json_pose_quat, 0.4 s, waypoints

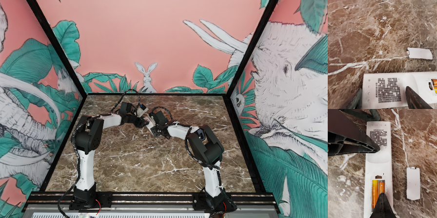R 398 -5 39, 46 33 -83, 60 -80 1, 0. L 477 74 27, 36 -67 -65, -80 -58 16, 64. Camera -119 -57 880, 63 0 -77, 1 -100 0
{"right": {"position": [0.398, -0.005, 0.039], "rotation": [0.086, -0.907, -0.301, -0.282], "gripper": 0.000}, "left": {"position": [0.477, 0.074, 0.027], "rotation": [0.250, 0.825, -0.381, 0.334], "gripper": 0.064}}

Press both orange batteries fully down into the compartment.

{"right": {"position": [0.385, -0.012, 0.025], "rotation": [0.080, -0.915, -0.308, -0.249]}, "left": {"position": [0.476, 0.074, 0.027], "rotation": [0.251, 0.825, -0.381, 0.334], "gripper": 0.063}}
